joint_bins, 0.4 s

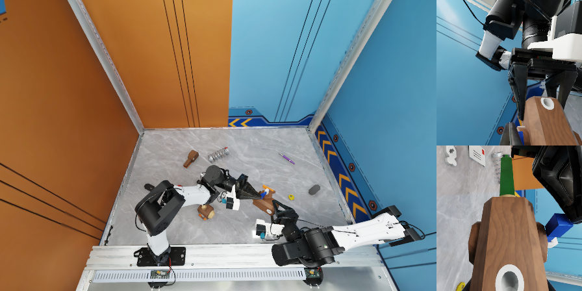R joints 100 43 36 -63 70 -11, 135 -157 193, 90 28 -32, 35 -6 93, 52. L joints -46 103 50 71 73 47, 158 -91 244, -49 -87 9, -43 16 -89, 0. Camera -113 53 892, 63 0 -78, -1 -100 -2

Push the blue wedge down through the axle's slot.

124 129 129 128 121 127 32 135 126 123 139 135 120 0
